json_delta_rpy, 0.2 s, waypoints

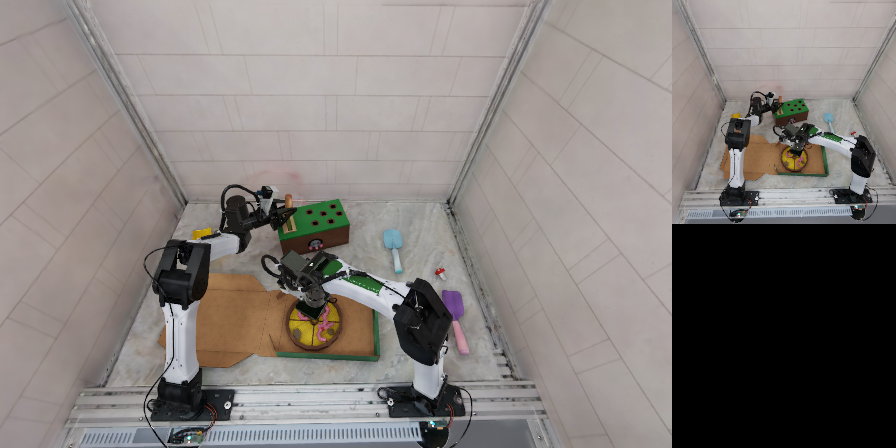R 220 -8 104, 6 8 -99, -88 48 -2, 11. L 558 80 179, 49 -87 -3, 87 49 -1, 37. Camera -122 -58 893, 64 -2 -77, -2 -100 1

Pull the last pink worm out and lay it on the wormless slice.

{"right": {"position": {"x": -12.0, "y": 43.5, "z": -13.6}, "rotation": {"roll": 1.6, "pitch": 0.2, "yaw": 15.7}, "grip": 0.07}, "left": {"position": {"x": -17.0, "y": 5.8, "z": 3.0}, "rotation": {"roll": -2.5, "pitch": -1.8, "yaw": -9.8}, "grip": 0.41}}
